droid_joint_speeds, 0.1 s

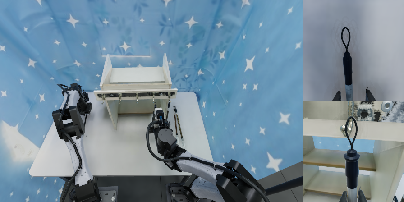R joints 42 65 22 45 36 -2, 317 -73 242, 99 12 2, 12 -99 2, 11. L joints 17 145 127 -65 2 14, 498 375 14, 13 2 -99, 5 -100 -1, 28. Camera -120 -27 849, 65 -4 -76, -5 -100 1

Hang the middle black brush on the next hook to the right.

[0.00, 0.00, 0.00, 0.00, 0.00, 0.00, 1.00, 0.00, 0.00, 0.00, 0.00, 0.00, 0.00, 0.69]
